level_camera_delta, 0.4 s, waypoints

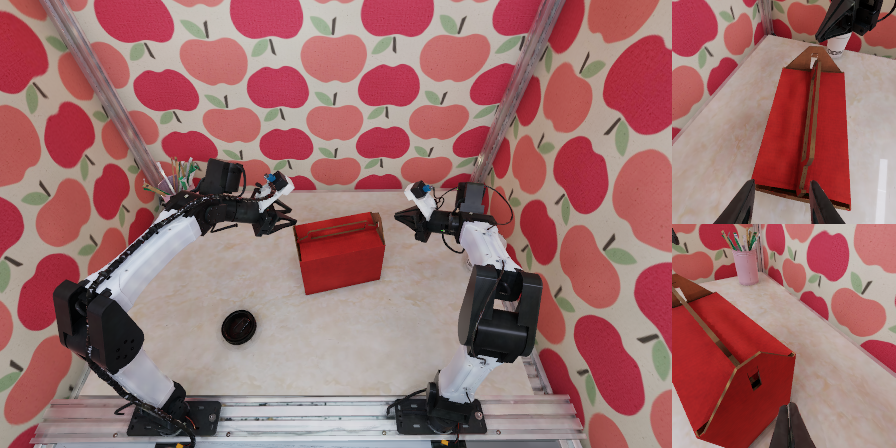R 156 643 569, -80 36 49, 52 -1 86, 0. L -126 586 524, 76 55 34, 38 5 -92, 36. Camera 861, -1 76 65, 100 2 0

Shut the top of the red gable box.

R500500500500500500500 L549510498490517512506
